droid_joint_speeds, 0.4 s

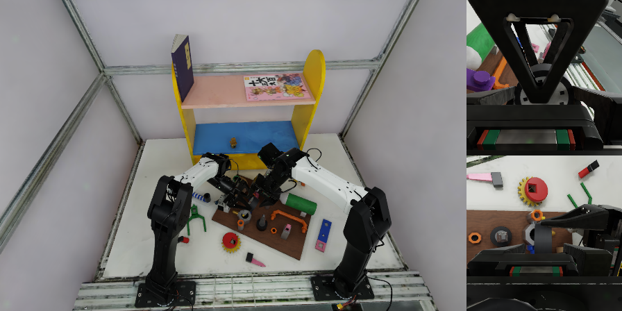R joints 35 105 92 -66 -28 64, 269 -20 162, -11 49 -86, 47 79 39, 54. L joints -26 121 93 -72 68 -101, 266 -2 149, -46 -80 -38, -87 34 34, 57. Camera -118 62 877, 65 -1 -76, -3 -100 -2

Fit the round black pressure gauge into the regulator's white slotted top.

[0.00, 0.00, -0.01, 0.01, 0.00, 0.00, 0.42, 0.00, 0.00, 0.00, 0.00, 0.00, 0.00, 0.51]
